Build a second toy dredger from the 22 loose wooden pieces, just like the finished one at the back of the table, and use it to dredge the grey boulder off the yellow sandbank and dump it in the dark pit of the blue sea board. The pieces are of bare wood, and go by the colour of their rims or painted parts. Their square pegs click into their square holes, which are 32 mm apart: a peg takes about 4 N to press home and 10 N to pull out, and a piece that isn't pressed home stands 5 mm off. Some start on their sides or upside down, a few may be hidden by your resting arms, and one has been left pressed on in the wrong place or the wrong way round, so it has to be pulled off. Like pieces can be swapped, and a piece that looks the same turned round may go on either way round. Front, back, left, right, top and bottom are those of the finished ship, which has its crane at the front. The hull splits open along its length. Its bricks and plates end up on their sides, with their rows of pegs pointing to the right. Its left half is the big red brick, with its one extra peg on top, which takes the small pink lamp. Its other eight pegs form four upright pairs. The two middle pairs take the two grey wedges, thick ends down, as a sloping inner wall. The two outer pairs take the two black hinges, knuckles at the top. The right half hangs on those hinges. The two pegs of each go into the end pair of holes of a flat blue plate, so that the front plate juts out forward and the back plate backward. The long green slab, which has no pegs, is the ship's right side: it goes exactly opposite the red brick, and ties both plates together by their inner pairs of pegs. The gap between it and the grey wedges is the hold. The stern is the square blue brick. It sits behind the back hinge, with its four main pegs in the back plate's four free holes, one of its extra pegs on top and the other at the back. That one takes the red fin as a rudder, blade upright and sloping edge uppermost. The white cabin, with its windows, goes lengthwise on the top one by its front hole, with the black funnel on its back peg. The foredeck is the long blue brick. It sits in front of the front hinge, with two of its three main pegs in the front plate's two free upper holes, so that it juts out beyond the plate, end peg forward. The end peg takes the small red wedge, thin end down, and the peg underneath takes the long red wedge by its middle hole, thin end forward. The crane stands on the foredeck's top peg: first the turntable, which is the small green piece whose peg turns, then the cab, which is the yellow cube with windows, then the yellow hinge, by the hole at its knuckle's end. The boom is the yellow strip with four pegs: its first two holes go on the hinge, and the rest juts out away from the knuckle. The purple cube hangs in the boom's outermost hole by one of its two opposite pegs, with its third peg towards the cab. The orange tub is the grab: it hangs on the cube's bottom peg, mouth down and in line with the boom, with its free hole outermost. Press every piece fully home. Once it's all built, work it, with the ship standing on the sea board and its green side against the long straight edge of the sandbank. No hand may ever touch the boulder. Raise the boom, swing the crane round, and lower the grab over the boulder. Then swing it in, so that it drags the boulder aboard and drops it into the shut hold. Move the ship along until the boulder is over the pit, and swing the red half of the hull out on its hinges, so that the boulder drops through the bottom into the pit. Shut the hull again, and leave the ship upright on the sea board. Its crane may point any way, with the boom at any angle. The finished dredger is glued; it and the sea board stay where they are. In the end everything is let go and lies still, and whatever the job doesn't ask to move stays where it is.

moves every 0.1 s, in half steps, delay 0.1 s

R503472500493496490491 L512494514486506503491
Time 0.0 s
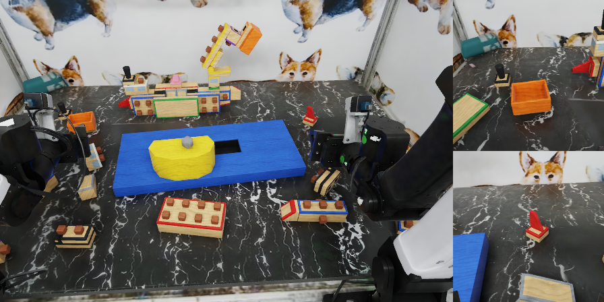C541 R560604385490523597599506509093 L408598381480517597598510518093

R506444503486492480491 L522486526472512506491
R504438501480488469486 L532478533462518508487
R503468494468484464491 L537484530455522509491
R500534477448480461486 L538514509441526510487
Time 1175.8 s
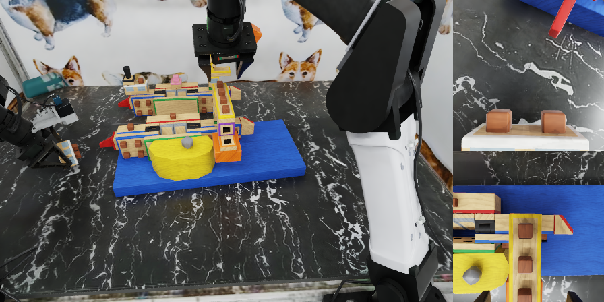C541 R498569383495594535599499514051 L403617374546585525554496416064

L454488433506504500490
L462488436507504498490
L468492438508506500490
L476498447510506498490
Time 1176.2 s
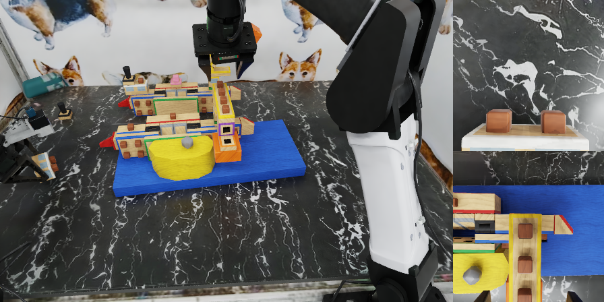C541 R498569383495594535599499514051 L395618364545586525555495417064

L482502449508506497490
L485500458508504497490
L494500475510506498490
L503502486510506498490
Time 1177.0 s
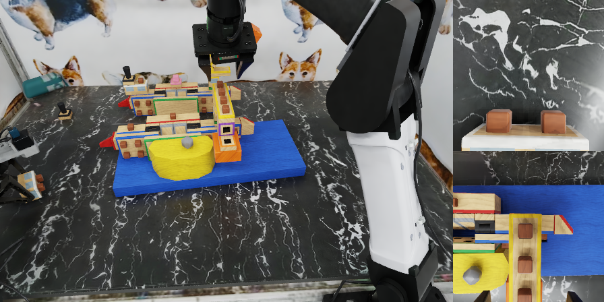C541 R498569383495594535599499514051 L393623358546585525554496416064

L503504503508502497490
L504506501507500496490
L504506501507500496490
L504506501507500496490
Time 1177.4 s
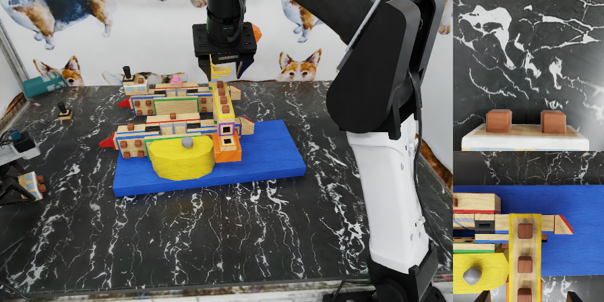C541 R498569383495594535599499514051 L393624358545585526553497415064

L504502501507500496490
L504504501504500496490
L504504499
L504504499
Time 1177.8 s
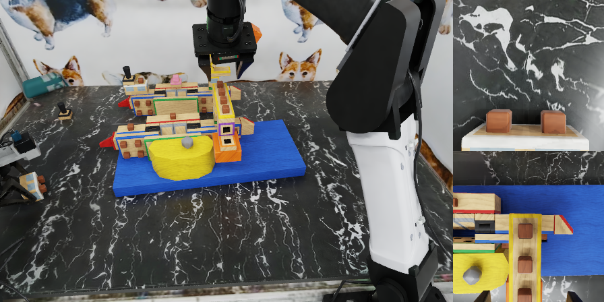C541 R498569383495594535599499514051 L393624358546585527553498415064

L503502497
L503502497
L503502497
L503502497
L503502497
L503502497
L503502497
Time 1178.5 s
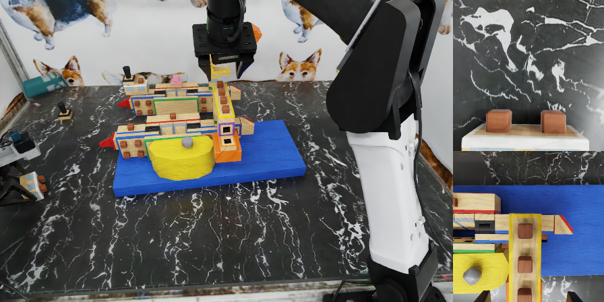C541 R498569383495594535599499514051 L393624358546584528553498415064

L503502497
L503502497
L503502497
L503502497
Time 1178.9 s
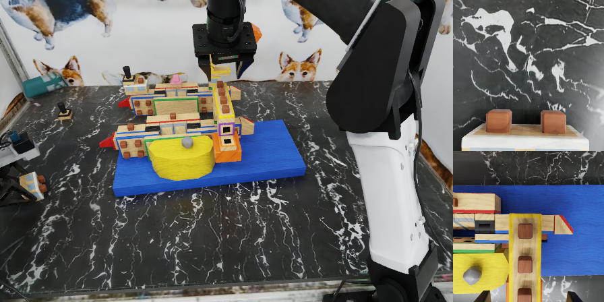C541 R498569383495594535599499514051 L393624358547584528553499415064

L503502497
L503502497
L503502497500500500520
L503502497500500500520
L503502497500502500519
L499496504
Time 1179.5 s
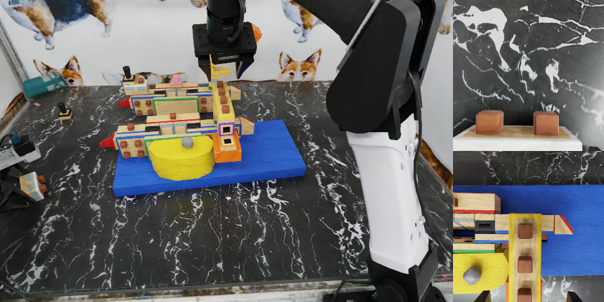C541 R498569383495594535599499514051 L393625357548584528553498415083

L497496506
L497496506
L497494506
L497494506
L497494506
L497494506
L497494506
L496494504
L496496504
L496496504
L497496506
L496496504
L496494504
L496494504
L497496506
L497496506
L496496504
L496496504
L496496504
L496496504
L496494504
L496496504
L497496506
L497494506
L496494504
L496496504
L496494504
L487478499
L476460493
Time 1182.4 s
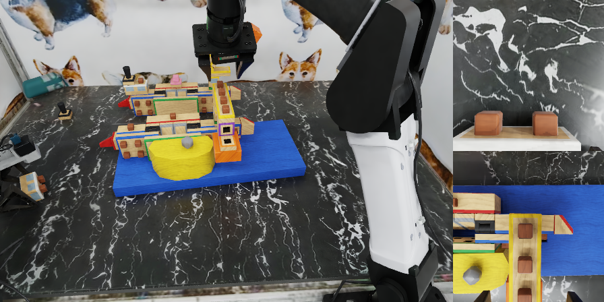C541 R498569383495594535599499514051 L393625357548583527553498415083

L467442488
L463434484
L478430482487502507500
L491428480473504513500
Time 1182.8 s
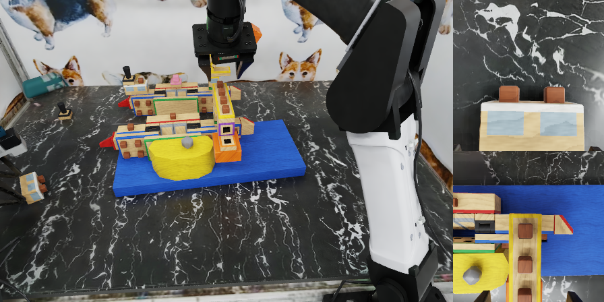C541 R498569383495594535599499514051 L387617357547584527553497415083

L505440483461506521500
L515456479454506525500
L521474473450502529505
L516482471448498533505
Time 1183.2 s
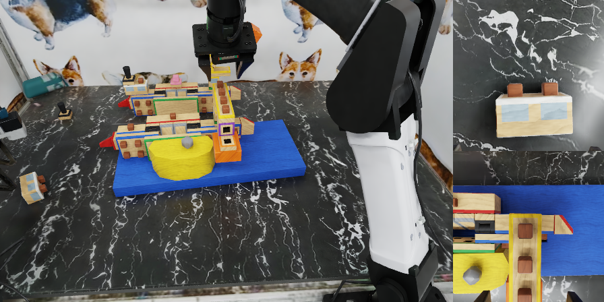C541 R498569383495594535599499514051 L390611358540591511548490413085

L508486474451496539500
L502488480454494542500
L498490484458494546500
L496488487463492550500
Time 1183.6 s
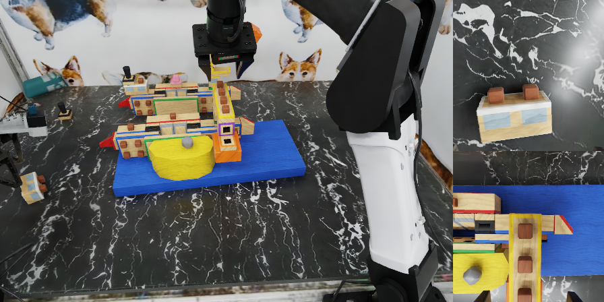C541 R498569383495594535599499514051 L394610358523597492548481414087

L494486492468494556500
L493482496474494558500
L490482502481494560500
L487484504485494558500
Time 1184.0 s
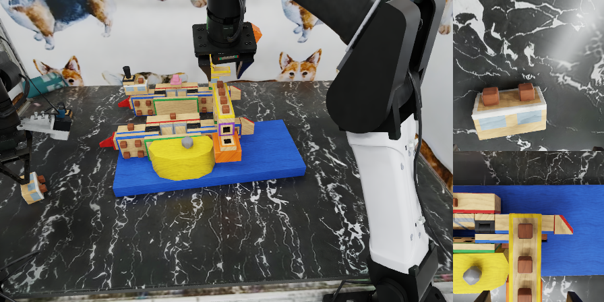C541 R498569383495594535599499514051 L397609359496598479550484415087

L483484503492494548500
L482490502496494541500
L479494502499494535500
L480500503501494534500
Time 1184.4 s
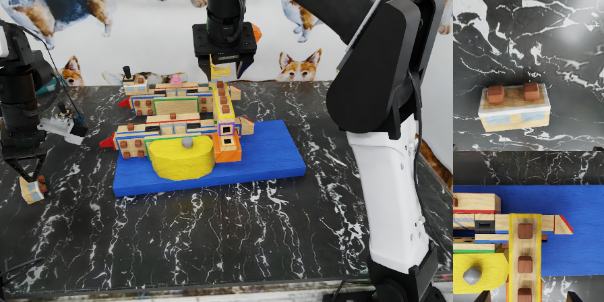C541 R498569383495594535599499514051 L398609360483596477552489415087

L485506505501496534500
L489508506502498530500
L487504504502498524500
L483500503502496518500
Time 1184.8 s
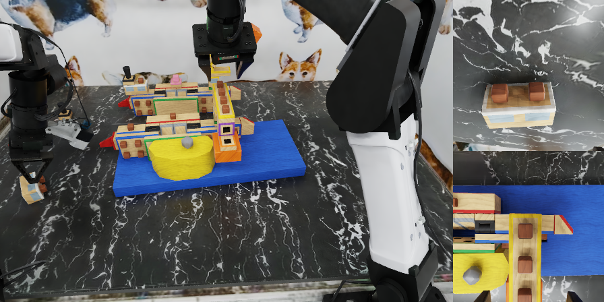C541 R498569383495594535599499514051 L398610360473593477552494415087

L483496503503496514500
L484496502502496513500
L484496502503498511500
L484496502503498511500
